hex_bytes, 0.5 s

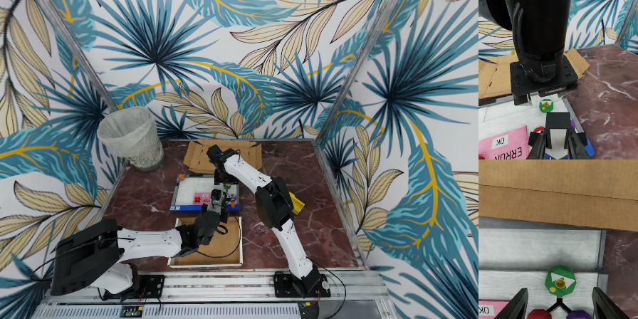R -52 741 449, -1 98 21, 100 1 2, 65. L -59 662 326, 29 27 92, 95 1 -31, 19. Camera 798, 1 78 62, 100 -1 0

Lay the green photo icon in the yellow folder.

7EE7FF8858008008004E279E7FA818800800800FFF
